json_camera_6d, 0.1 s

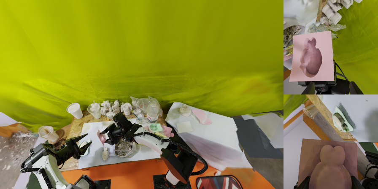R -223 250 699, -86 36 35, 42 90 10, 50. L -293 241 643, 59 -35 73, -39 -91 -12, 47. Camera 862, -1 -65 -76
{"right": {"position": [-0.223, 0.250, 0.699], "rotation": [0.275, -0.234, 0.933, 0.421, 0.901, 0.102], "gripper": 0.050}, "left": {"position": [-0.293, 0.241, 0.643], "rotation": [-0.708, 0.209, 0.674, -0.387, -0.914, -0.123], "gripper": 0.047}}

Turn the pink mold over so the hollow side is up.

{"right": {"position": [-0.227, 0.240, 0.674], "rotation": [0.187, -0.233, 0.954, 0.391, 0.909, 0.145], "gripper": 0.045}, "left": {"position": [-0.294, 0.236, 0.643], "rotation": [-0.705, 0.194, 0.683, -0.389, -0.910, -0.143], "gripper": 0.048}}
